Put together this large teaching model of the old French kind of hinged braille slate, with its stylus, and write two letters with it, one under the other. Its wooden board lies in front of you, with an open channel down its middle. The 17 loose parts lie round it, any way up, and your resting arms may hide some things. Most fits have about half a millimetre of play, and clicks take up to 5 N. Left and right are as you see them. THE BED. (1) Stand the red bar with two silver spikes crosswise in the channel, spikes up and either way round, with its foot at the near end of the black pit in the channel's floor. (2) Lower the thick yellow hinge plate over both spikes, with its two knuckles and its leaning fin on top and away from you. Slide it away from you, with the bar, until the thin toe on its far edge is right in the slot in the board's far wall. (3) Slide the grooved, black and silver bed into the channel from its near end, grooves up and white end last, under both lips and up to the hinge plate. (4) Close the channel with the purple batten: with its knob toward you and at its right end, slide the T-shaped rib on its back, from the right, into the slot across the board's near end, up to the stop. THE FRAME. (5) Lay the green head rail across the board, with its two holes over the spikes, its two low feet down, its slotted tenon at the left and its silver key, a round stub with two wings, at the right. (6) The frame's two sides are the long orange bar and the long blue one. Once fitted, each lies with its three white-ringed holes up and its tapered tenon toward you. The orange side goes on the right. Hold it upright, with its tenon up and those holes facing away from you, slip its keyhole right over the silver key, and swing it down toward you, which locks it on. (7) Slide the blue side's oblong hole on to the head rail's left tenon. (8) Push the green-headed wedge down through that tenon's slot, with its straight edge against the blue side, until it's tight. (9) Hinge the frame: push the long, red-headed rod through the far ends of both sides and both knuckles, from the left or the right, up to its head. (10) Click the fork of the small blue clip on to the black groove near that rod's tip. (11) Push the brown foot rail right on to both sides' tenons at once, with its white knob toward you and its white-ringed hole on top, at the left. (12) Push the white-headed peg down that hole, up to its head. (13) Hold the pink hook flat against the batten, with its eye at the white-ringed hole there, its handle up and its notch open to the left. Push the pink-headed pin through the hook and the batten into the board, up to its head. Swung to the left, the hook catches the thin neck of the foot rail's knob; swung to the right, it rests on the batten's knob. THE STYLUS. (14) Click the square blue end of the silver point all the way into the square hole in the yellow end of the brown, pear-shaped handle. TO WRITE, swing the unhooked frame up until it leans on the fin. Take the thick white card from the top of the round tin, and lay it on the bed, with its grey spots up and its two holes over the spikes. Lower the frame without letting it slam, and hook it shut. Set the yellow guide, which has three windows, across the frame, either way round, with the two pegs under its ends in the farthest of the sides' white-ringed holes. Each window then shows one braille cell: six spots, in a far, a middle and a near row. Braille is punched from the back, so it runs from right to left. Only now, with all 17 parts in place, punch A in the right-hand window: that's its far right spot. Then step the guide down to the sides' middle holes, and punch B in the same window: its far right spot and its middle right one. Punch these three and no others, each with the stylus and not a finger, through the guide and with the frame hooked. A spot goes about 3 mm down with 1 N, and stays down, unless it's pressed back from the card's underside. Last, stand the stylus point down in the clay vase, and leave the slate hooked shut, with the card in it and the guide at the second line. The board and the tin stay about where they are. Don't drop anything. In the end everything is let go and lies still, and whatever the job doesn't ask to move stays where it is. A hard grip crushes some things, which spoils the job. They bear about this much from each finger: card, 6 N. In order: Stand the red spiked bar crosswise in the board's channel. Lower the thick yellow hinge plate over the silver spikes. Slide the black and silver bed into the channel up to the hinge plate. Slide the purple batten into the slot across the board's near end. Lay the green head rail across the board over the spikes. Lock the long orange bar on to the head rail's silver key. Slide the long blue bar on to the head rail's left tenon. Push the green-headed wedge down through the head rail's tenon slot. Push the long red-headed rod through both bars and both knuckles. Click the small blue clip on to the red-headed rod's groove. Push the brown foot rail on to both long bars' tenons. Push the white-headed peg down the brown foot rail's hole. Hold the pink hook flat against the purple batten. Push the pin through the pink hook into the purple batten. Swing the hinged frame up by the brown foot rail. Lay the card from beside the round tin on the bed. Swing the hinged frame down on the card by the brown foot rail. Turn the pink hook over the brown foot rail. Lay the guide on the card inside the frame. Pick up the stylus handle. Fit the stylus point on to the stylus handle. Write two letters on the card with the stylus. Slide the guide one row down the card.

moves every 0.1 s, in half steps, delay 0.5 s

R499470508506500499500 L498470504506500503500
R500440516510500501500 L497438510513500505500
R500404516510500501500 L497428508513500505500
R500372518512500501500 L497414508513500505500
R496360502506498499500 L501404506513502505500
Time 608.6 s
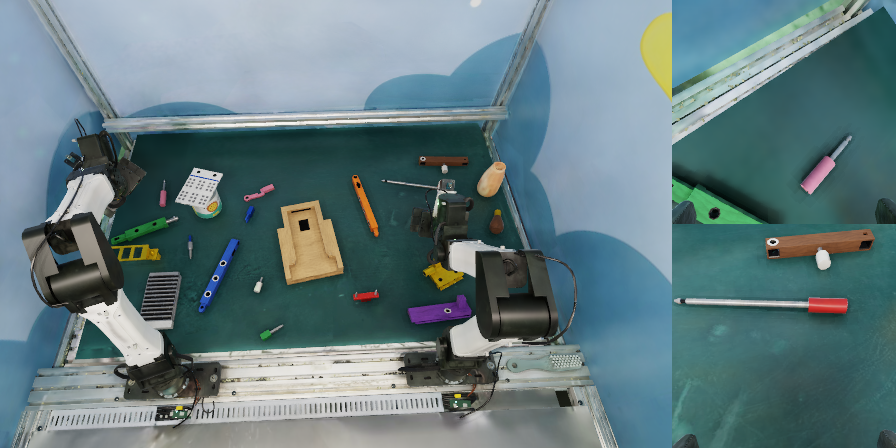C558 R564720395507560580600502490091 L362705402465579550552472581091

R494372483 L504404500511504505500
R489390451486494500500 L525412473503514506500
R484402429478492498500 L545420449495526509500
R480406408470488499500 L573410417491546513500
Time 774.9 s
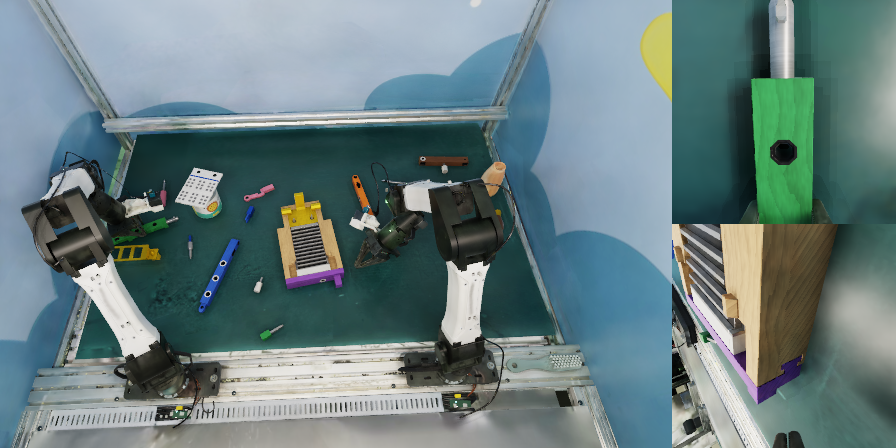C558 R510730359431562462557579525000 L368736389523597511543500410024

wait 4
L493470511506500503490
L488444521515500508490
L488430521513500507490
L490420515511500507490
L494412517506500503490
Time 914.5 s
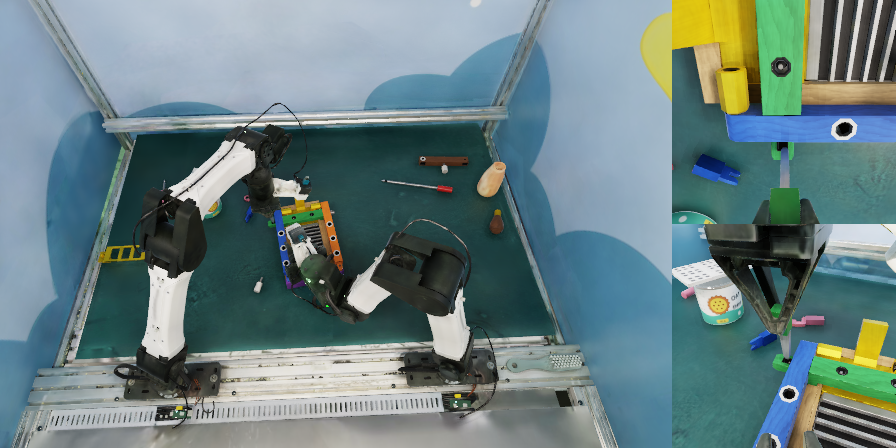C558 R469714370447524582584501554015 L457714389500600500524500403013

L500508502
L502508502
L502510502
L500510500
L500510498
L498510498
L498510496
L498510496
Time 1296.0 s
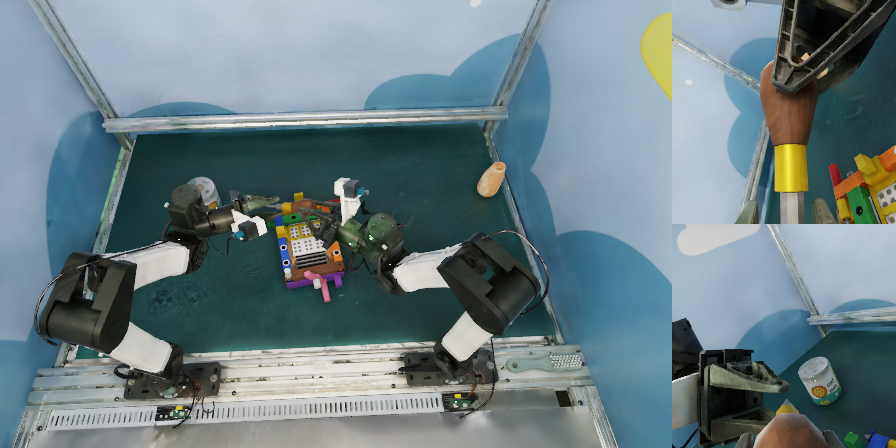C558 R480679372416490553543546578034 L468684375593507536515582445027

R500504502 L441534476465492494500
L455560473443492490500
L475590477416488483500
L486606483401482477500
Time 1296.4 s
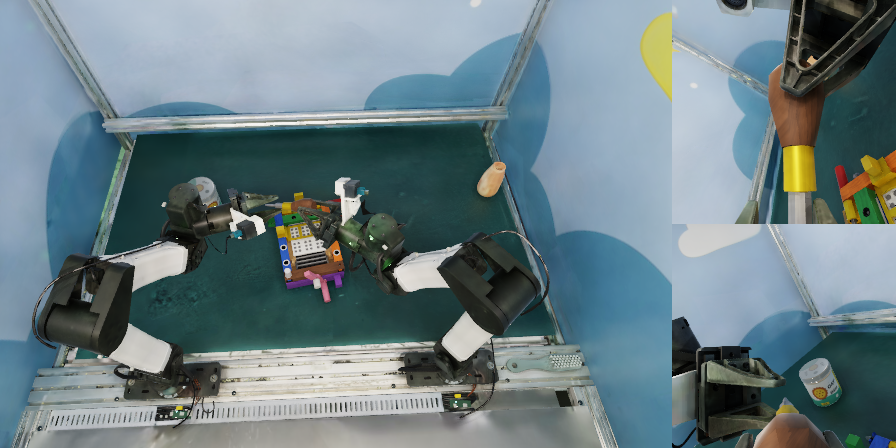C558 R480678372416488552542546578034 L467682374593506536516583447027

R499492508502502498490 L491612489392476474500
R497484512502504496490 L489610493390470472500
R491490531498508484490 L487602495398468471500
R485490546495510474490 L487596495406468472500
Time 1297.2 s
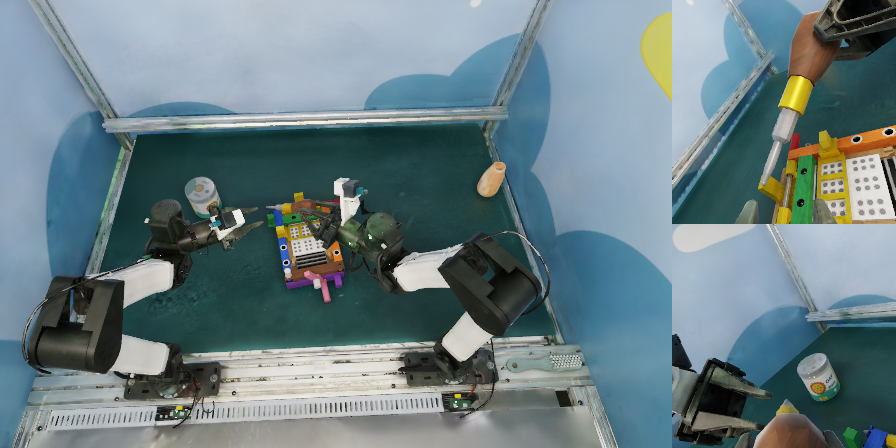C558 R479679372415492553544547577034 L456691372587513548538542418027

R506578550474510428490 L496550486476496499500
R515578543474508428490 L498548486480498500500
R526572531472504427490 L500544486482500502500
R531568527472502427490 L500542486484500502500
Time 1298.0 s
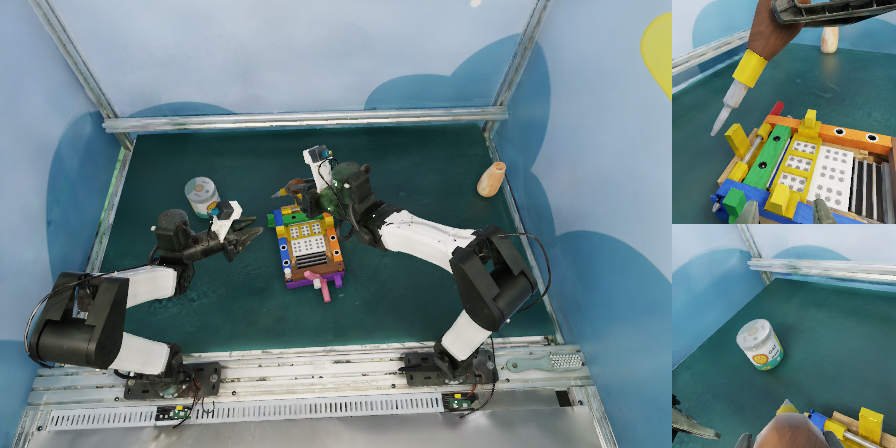C558 R473683388426535558567532567034 L454699372582520554554504416027

R560544481471490437490 L500540486486502504500
R558544479472490445490 L500540486486502504500
R546548483479492460490 L500536486488502503500
R533544488487494473490 L500530486490502503500
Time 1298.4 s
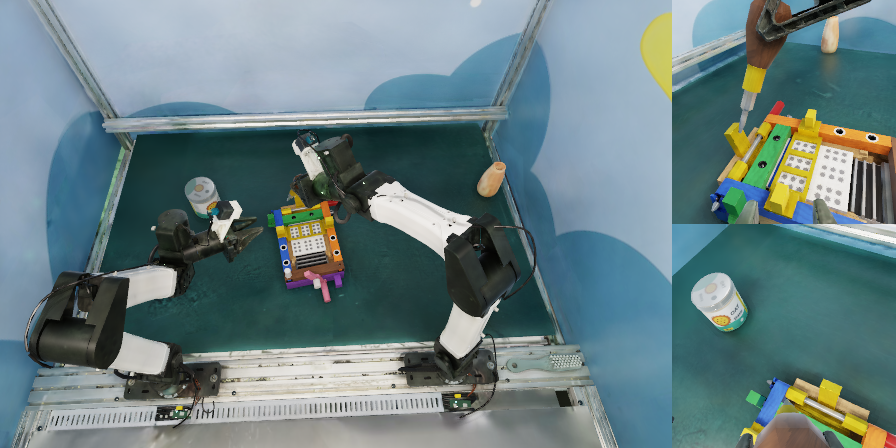C558 R476687393441562552575517564034 L454699372582521554555503416027

R523542489490496481490 L500530486492502503500
R517540494492498487490 L500530486492502503500
R515540494493498489490 L501528488492502503500
R515542494493498489490 L501526488492502503500
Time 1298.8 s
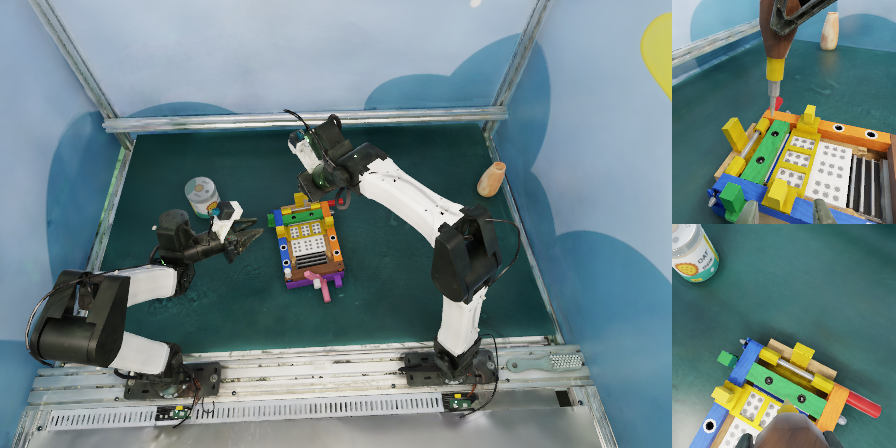C558 R481689393457579543575504566034 L454701372582522554555502416027

R513538494493498491490 L501526490492502503500
R512532497493500493490 L501526490492502503500
R510528499495500492490 L501524490494502503500
R510526499495500492490 L501524490494502503500
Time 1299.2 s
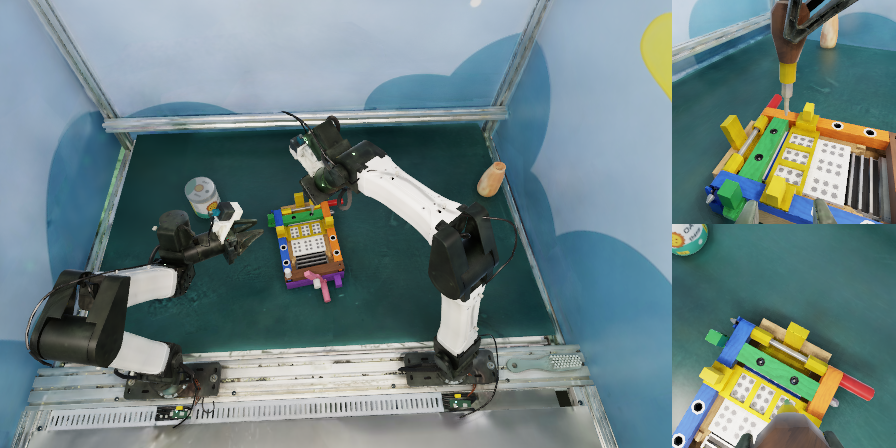C558 R483692391462583540574501567034 L454701372582522553555501416027

R510526499495500492490 L501524490494502503500
R510526499495500492490 L501524490494502503500
R508526499495500492490 L501524490494502503500
R508526499495498492490 L501520490
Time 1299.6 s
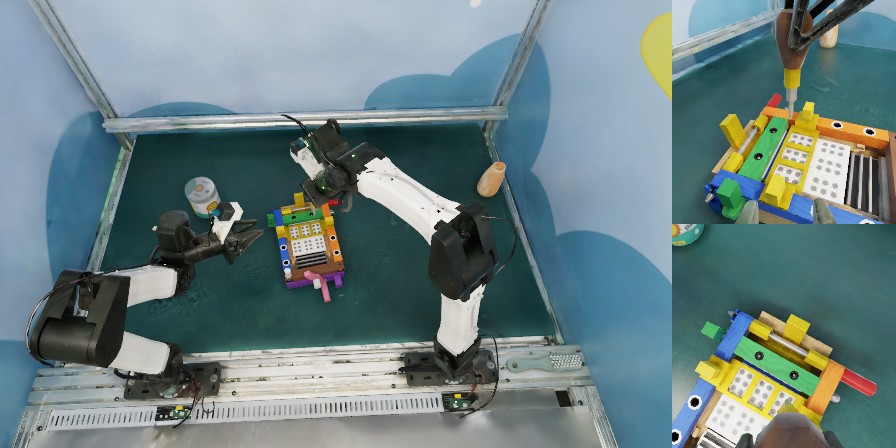C558 R484694391463584539574501567034 L454701372582523553555501416027

R508526499495498494490 L501514492
R508526499495498494490 L502506496
R508526499493498495490 L502504496
R508524499495498494490 L502504496
R508522499495498494490 L502504496
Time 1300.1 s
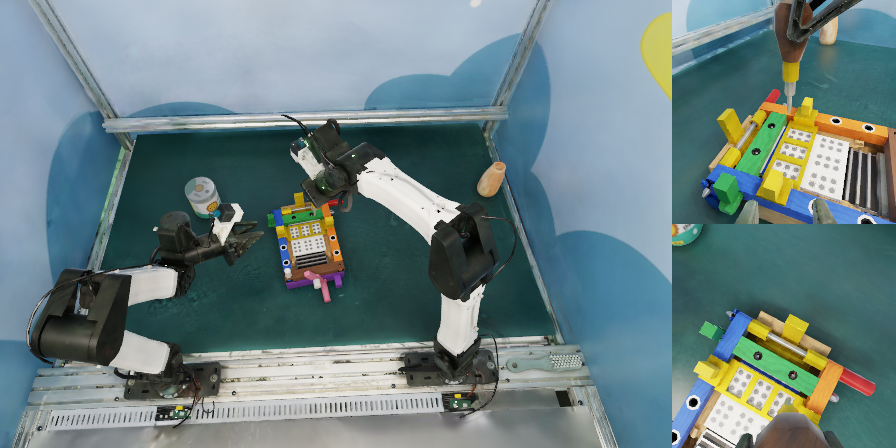C558 R484694391463584540574501567034 L454703371581524553555499416027

R506524499495498494490 L500504498
R508524499495498494490 L500504498
R506524499495498494490 L502504498
R508524499495498494490 L500502498
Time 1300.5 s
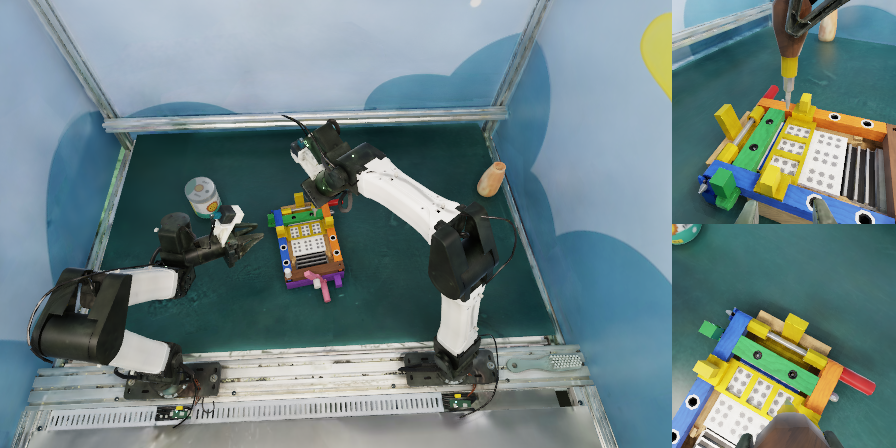C558 R484694391464584540574501567034 L454704371581525552554499416027

R506524499495498494490
R506524499495498494490
R508524499495500494490
R508524499495498494490
R506524499495498494490
R506524499495498494490
R508524499495500494490
R506524499495500494490
R502514498498498496490
R498506496498498498490
R500512496
R504520496495498494490
R506528497495498494490
R506534497495498494490
R506534497495498492490
R504536498495496494490
R502536498497496494490
R502538498495496494490
R502536498495498494490
R500532500
R502530500
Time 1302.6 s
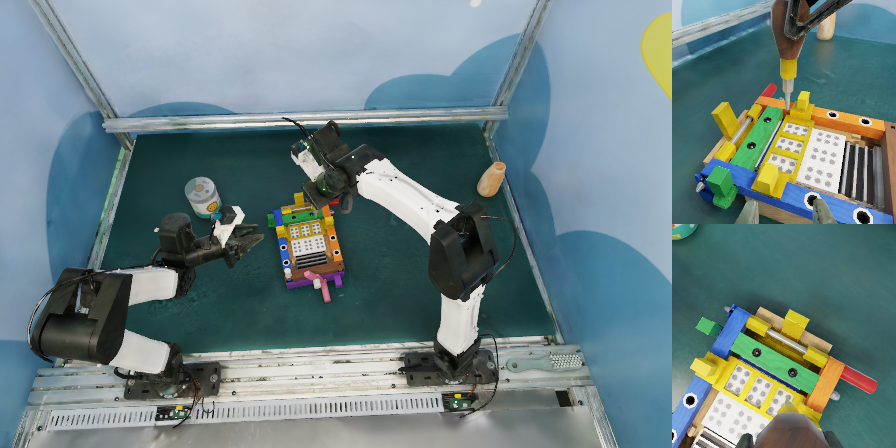C558 R484695390464585539574501567034 L454704370582525552554499416027

R504530498495498494490
R504528498495498494490
R502528498495498494490
R502526498495498494490
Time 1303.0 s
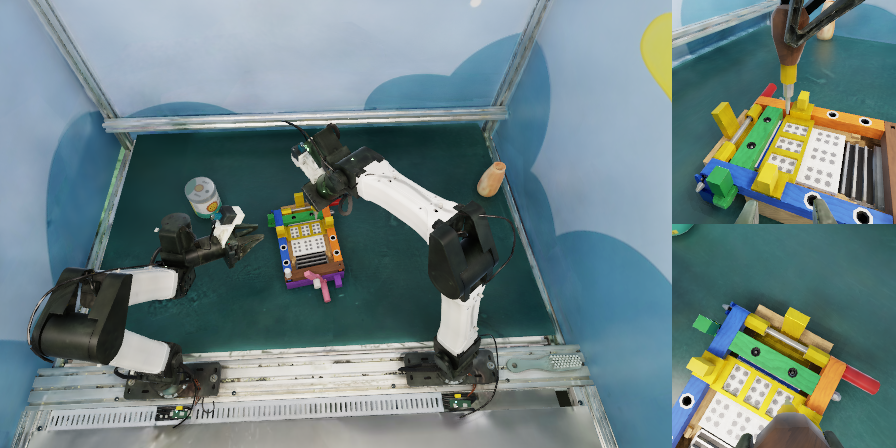C558 R484697390464585539574500567034 L454704370582525552554499416027

R502526498495498494490
R504526498495498494490
R504526498495498494490
R504526498495498494490
R504526498495498494490
R504526498495498494490
R502522498
R502514498
R502506498
hold
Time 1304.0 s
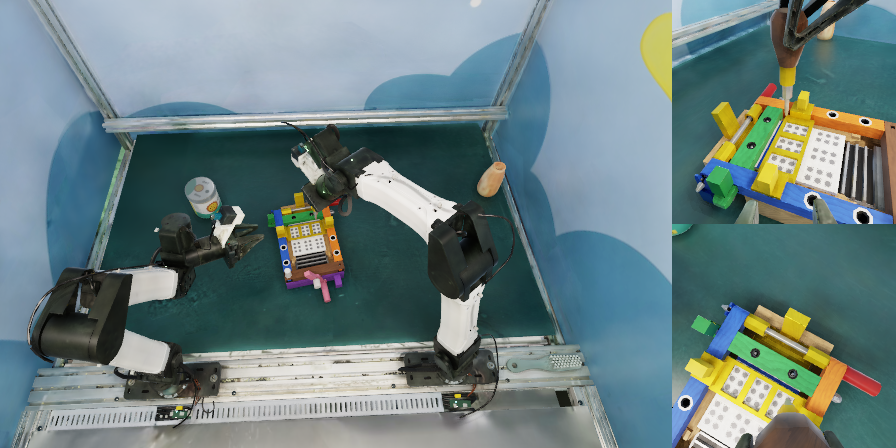C558 R484698391464585539574500567034 L454704370582525552554499416027

hold
hold
hold
hold
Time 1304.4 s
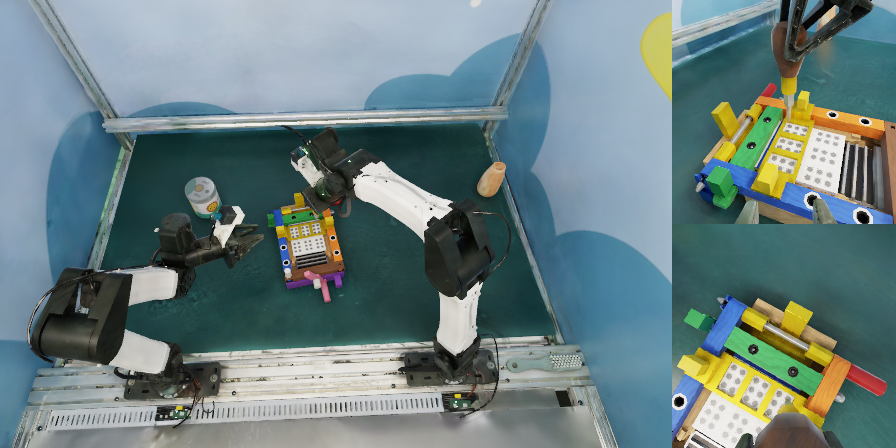C558 R484701390466586537574500568034 L454704370582525552554499416027

R502502500
R502504500
R502506500
R502506502
R500504504502502504490
R500504504
R500504504
R500500504
R502500502
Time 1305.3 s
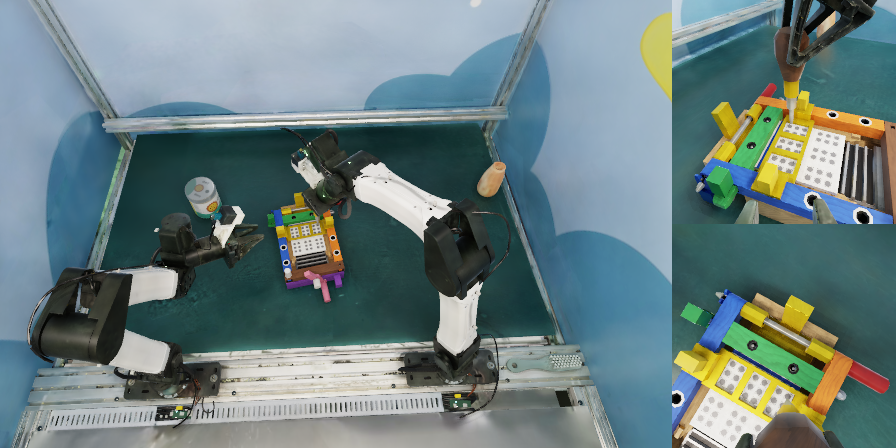C558 R485702390466587536573500568034 L454704370582525552554499416027

R502502502
R504506500
R506506497
R500500500500500500490
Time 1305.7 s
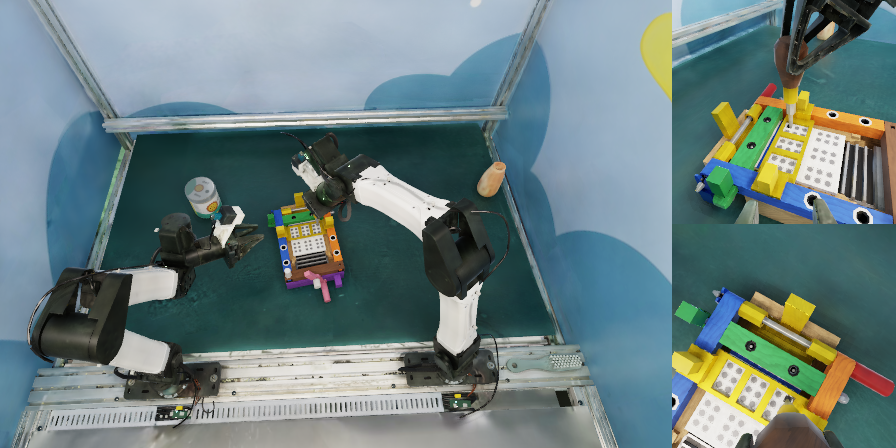C558 R485704390466586537573500568034 L454704370582525552554499416027

hold
hold
hold
hold
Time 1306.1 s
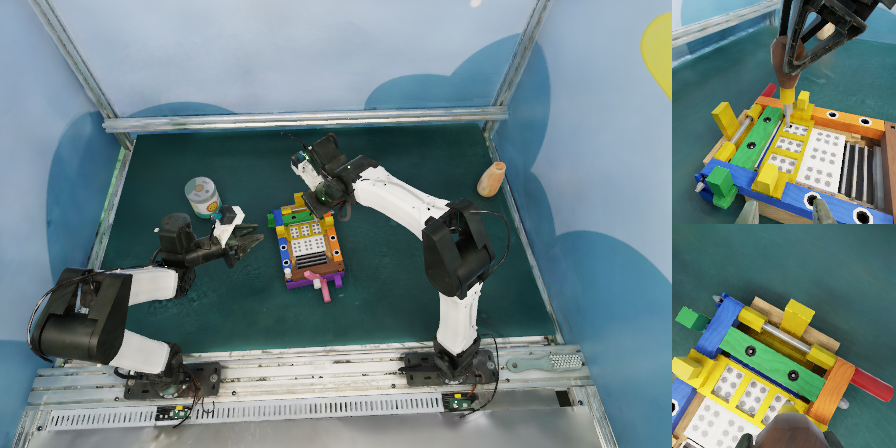C558 R484704391465586538573500568034 L454704370582525552554499416027

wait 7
R500496500
R500492500
R500484500
R498476500
R498468500
R498462500
R500468500
R500474498
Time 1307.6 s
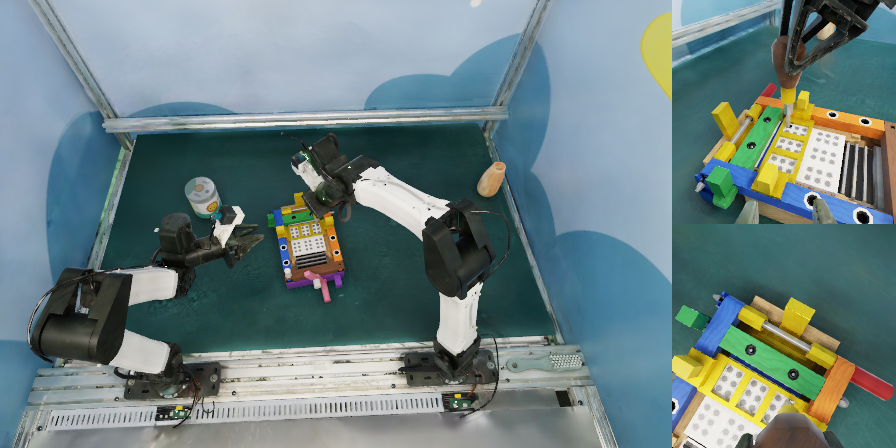C558 R484704390465586538573500568034 L454704370582525552554499416027

R500482498
R500484500
R498484500
R498484500
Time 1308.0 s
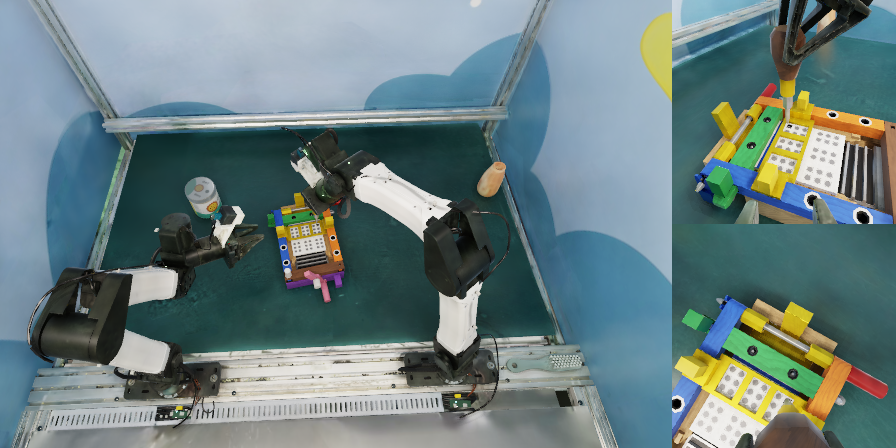C558 R484701391465586537573500568034 L454704370582525552554499416027

R498484502
R496484502
R496484502
R496484502
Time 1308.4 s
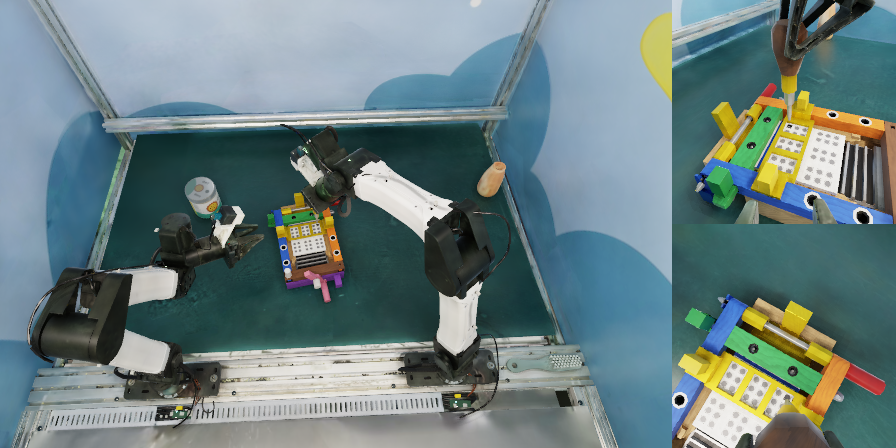C558 R484700390466586537573500568034 L454704370582525552554499416027

R496484502
R496484502
R498486502
R498488502
R500490500
R500490500
R500492500
R500492500
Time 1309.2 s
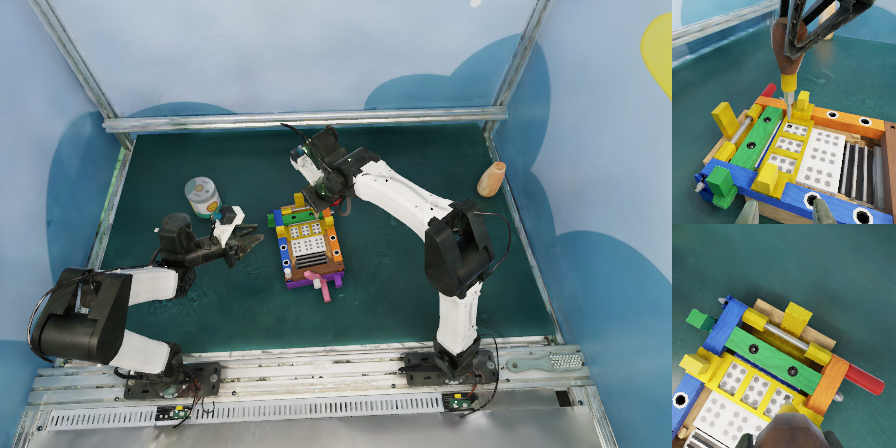C558 R484700390466586537573500568034 L454704370582525552554499416027

R500492500
R500492500
R500492500
R500492500
R500492500
R500492500
R500494500
R500494500
R502494500
R502490500 L505492511500500502500
R500486498 L511484523500500504500
R500472498 L517484540494498515500
R500462498 L518486556491496523500
R520446496 L519500560482494536500
R535436492 L516520555473494545500
R582434479496504496490 L515544545464498554500
R621426470495504494490 L512562533458500561500
